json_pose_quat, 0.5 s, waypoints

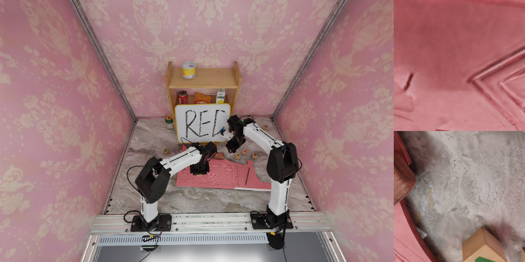R 384 -160 106, 6 3 -100, 69 -72 3, 66. L 236 57 80, -2 1 -100, 5 -100 -1, 28. Camera -92 69 894, 62 0 -79, -1 -100 -1
{"right": {"position": [0.384, -0.160, 0.106], "rotation": [0.000, -0.928, -0.371, -0.034], "gripper": 0.066}, "left": {"position": [0.236, 0.057, 0.080], "rotation": [0.004, -1.000, -0.027, 0.008], "gripper": 0.028}}

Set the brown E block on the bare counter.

{"right": {"position": [0.390, -0.017, 0.100], "rotation": [-0.006, -0.751, -0.657, -0.067]}, "left": {"position": [0.309, 0.226, 0.080], "rotation": [0.001, -0.999, 0.046, -0.001], "gripper": 0.012}}
